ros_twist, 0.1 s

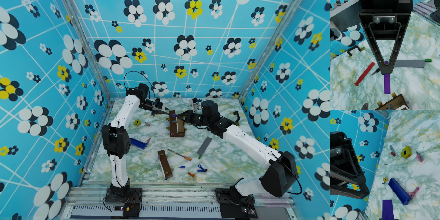R 340 -3 280, 44 81 -38, 26 -52 -81, 10. L 364 60 293, -14 -93 -34, -84 29 -45, 19. Camera -118 69 883, 64 1 -77, 1 -100 -1

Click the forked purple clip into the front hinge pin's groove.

right_twist: {linear: {x: 0.000, y: 0.000, z: 0.000}, angular: {x: -0.02, y: -0.05, z: 0.04}}
right_gripper: {position: 0.000}
left_twist: {linear: {x: 0.000, y: 0.000, z: 0.000}, angular: {x: 0.00, y: 0.00, z: 0.00}}
left_gripper: {position: 0.020}
